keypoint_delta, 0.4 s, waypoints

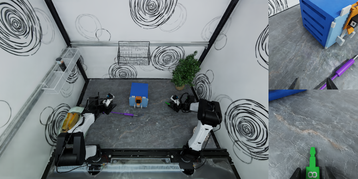R 338 875 545, -66 54 52, 62 0 78, 36. L -162 750 469, 54 58 61, 75 0 -66, 38. Camera 888, 0 77 64, 100 -1 0

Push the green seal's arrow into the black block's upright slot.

R500500501503500503497500496 L500500500503500497497500503
